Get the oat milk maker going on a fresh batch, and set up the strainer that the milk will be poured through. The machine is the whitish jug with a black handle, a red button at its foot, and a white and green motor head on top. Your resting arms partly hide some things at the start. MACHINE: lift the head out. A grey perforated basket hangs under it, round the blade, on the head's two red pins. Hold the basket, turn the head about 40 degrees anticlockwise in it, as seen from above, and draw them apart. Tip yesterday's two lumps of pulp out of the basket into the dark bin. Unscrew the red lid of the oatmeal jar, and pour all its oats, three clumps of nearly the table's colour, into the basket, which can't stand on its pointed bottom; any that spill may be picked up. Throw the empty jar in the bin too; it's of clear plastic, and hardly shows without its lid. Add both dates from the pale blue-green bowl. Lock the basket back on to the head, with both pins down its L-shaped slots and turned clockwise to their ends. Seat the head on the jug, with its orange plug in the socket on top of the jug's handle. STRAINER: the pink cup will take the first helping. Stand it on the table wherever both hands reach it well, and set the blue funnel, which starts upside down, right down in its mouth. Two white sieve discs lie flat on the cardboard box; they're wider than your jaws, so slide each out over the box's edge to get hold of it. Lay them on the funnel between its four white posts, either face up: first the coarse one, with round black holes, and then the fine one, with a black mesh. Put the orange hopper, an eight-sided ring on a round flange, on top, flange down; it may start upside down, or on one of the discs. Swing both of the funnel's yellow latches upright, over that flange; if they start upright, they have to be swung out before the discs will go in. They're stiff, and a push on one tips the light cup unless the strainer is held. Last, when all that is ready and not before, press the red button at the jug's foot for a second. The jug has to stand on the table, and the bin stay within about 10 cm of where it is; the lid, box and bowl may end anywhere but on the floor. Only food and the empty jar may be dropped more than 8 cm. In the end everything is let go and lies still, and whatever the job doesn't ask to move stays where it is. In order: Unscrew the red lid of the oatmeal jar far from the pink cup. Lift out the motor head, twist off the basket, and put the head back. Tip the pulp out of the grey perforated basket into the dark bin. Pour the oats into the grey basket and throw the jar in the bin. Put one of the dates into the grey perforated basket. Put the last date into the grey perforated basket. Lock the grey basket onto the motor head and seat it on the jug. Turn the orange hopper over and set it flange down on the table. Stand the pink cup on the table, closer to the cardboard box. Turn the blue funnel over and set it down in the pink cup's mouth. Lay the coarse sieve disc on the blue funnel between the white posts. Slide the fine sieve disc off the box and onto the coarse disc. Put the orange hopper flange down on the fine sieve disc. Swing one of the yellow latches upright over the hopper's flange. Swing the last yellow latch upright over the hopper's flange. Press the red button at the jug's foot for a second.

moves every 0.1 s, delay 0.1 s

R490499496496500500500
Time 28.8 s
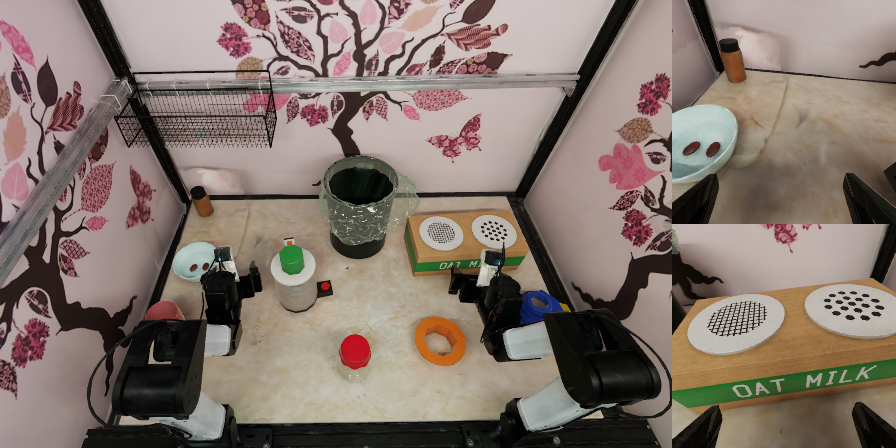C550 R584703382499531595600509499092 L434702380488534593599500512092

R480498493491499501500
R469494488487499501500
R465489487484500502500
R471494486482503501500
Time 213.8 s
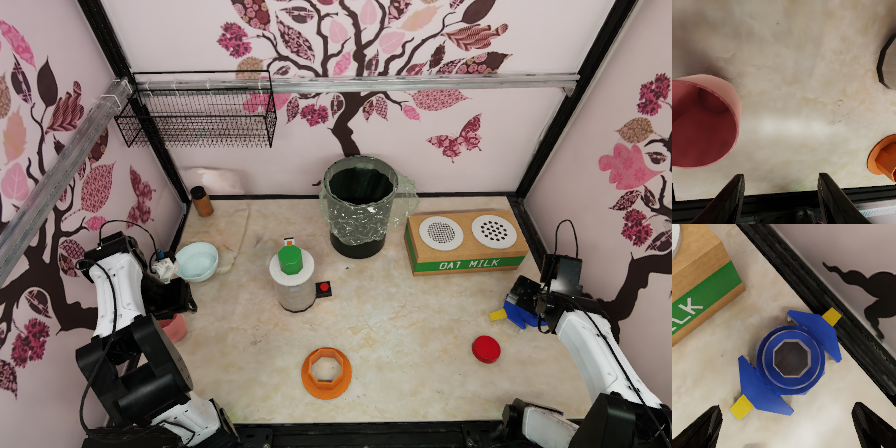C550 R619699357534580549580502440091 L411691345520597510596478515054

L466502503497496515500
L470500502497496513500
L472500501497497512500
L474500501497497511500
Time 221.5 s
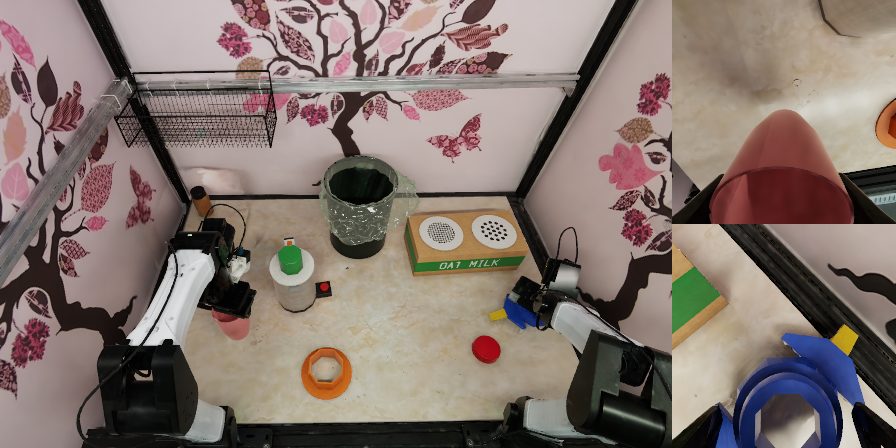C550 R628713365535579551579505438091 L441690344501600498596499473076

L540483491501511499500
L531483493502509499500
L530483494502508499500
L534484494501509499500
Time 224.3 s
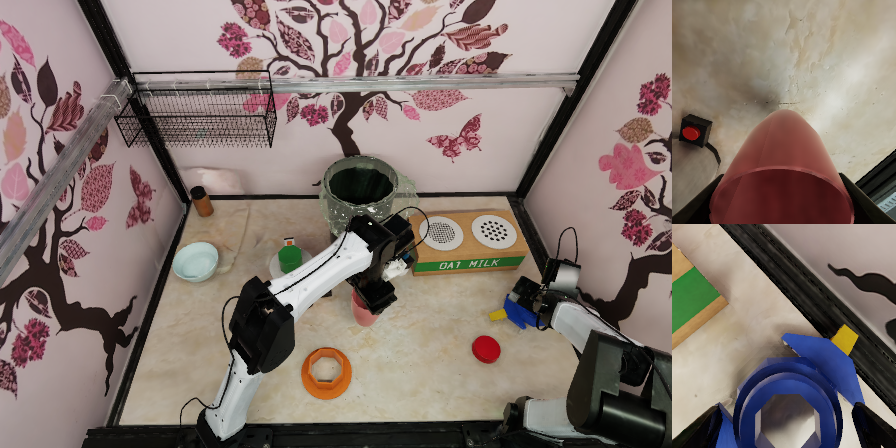C550 R628713365535579551579505438091 L520693351504600500551498414076

L540505511504515497500
L540511511503515498500
L536513507503515498500
L528510505502513499500
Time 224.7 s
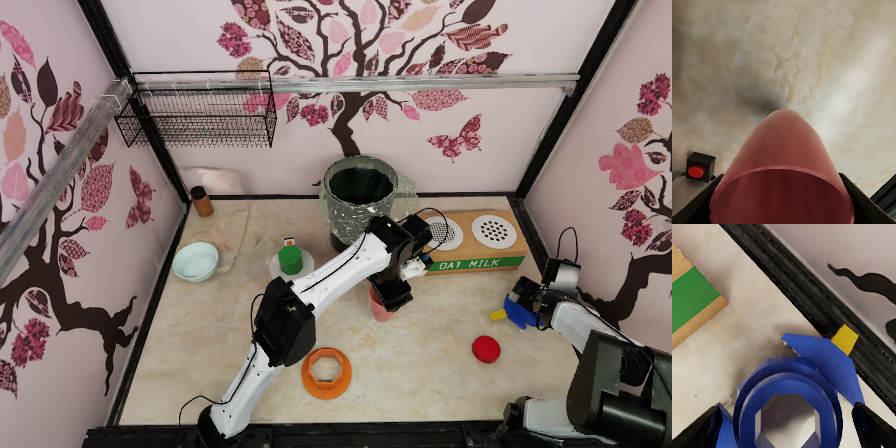C550 R628713365535579551579505438091 L531697356506600503541500409076

L520509503502510499500
L517507503502508499500
L513508501501507500500
L511508502501506499500
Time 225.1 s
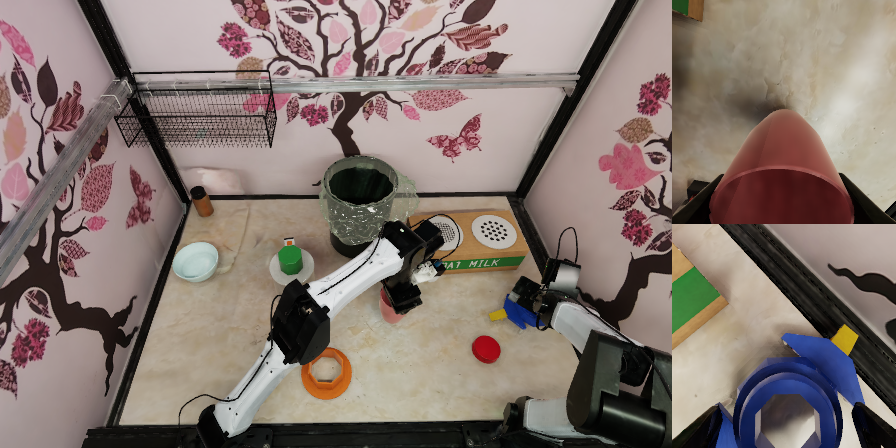C550 R628713365535579551579505438091 L537702357507600503533501406076

L507507500501505500500
L505506498501504500500
L504507498500503500500
L504505498
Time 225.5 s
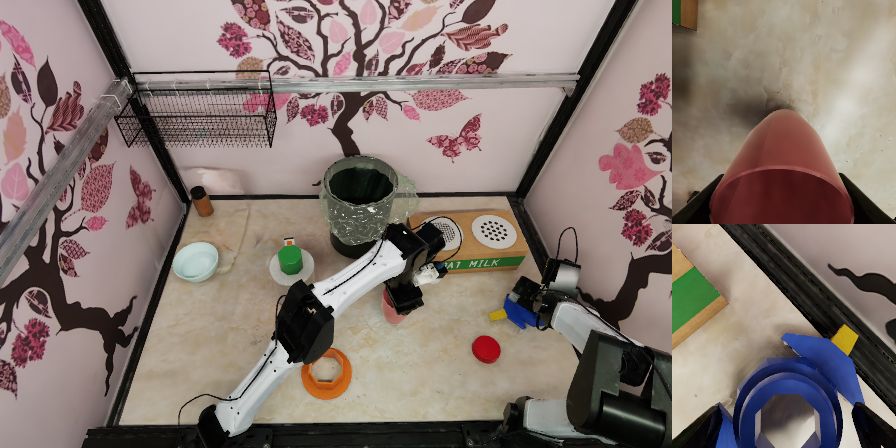C550 R628713365535579551579505438091 L539705358506600503531501405076

L504505499
L504507499
L503508499
L504504499
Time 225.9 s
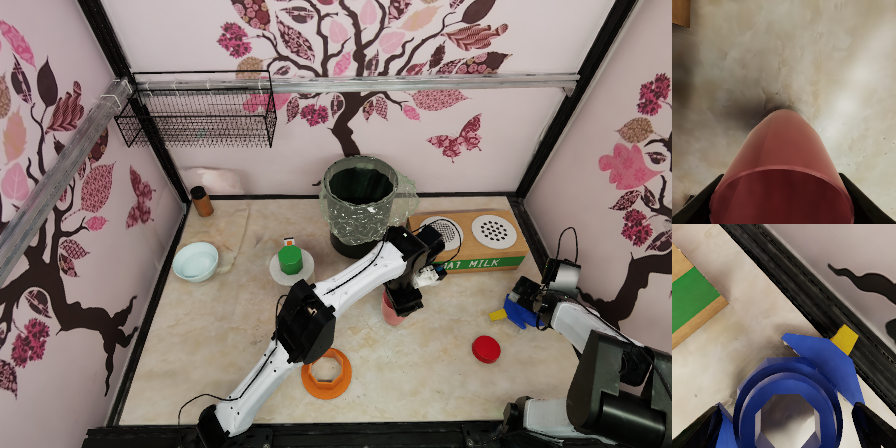C550 R628713365535579551579505438091 L539707358506600502531501405076

L504501499
L503501498
L503501498
L503501498
L503501498
L503501498
L503501498
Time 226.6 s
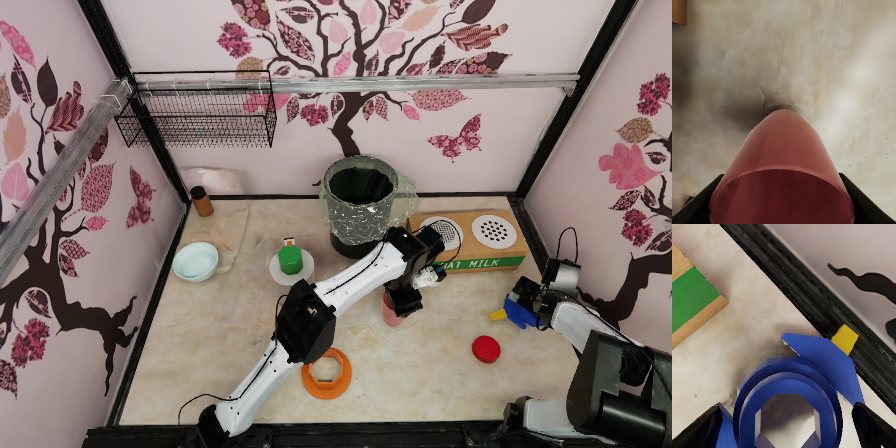C550 R628713365535579551579505438091 L539707357506600502531501405076

R500500501500500500460 L502501498500502500516
R500500500500500500460 L503501498500502500516
R500500500500500500460 L502500498500502500510
R500500501500500500460 L501499499
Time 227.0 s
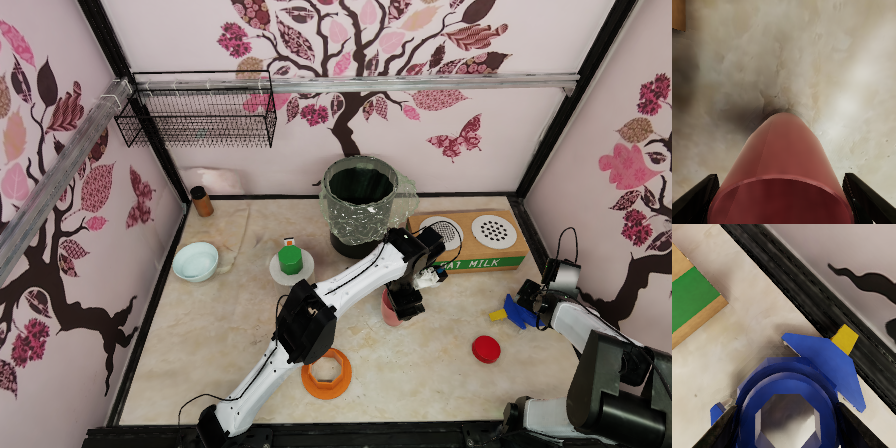C550 R628713365535579551579505438065 L539708357506600503529501404091

R500500500500500500460
R500500500500500500460
hold
hold
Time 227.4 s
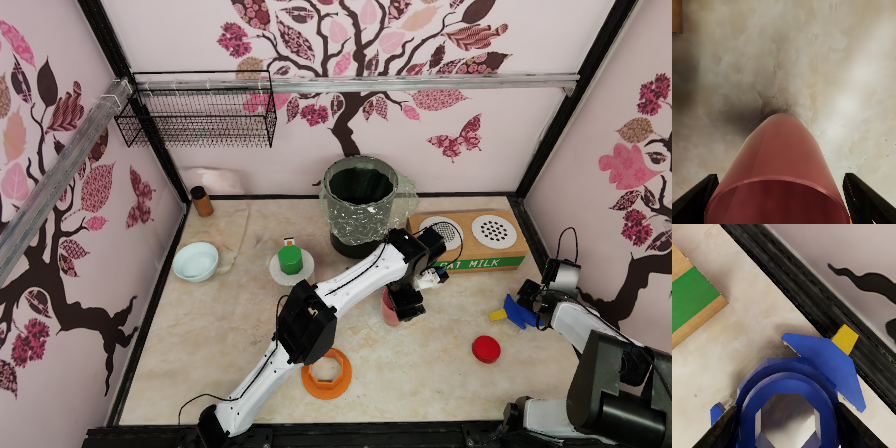C550 R628713365535579551579505438065 L540708357506600503528501404091

L499492499500499499500
L499486498501499499500
R499492499 L497473498502500496500
R498484498 L496459498504500493500
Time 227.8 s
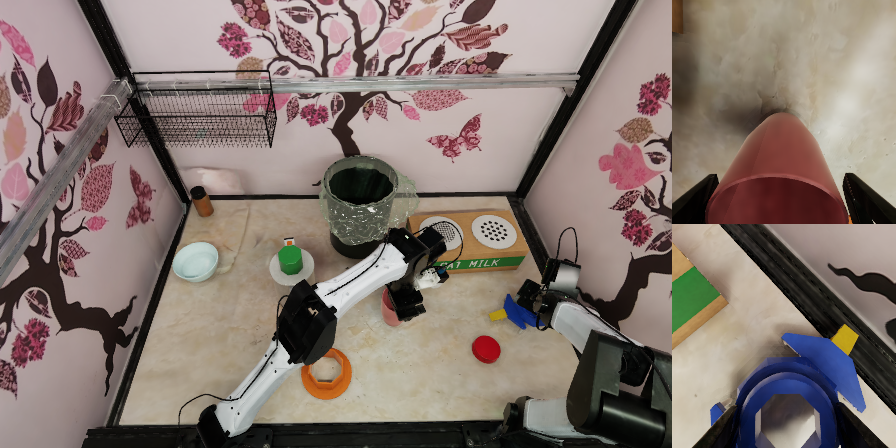C550 R628713365535579551579505438065 L540707357506600503528501404091

R494471497500500502490 L492445498505502489500
R491458497500499503490 L490431496507504485500
R484449501502498506490 L486424497508506480500
R475447503504496509490 L483424500509506477500
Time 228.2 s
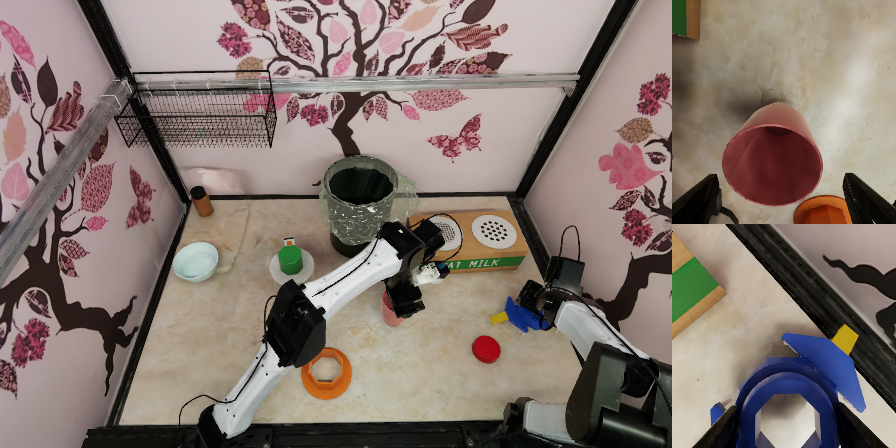C550 R626708362533582547578504438065 L537696355513599505525501403091

R464456501503494514490 L482432501509507476500
R458466498501493518490 L485439501509508476500
R460473497500494518490 L490450500508508478500
R458473498500494518490 L491453498508508479500
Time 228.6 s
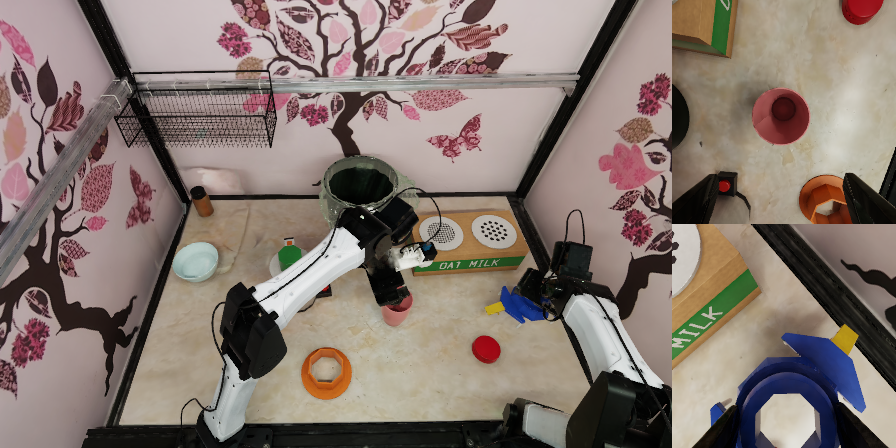C550 R617696362521585549581513442065 L529678354532594509521502402091

R455470499501494519490 L490453497508508478500
R457469500502494519490 L489454496508507479500
R456467499503494520490 L487450495509507478500
R454466498503494521490 L488449494510507477500
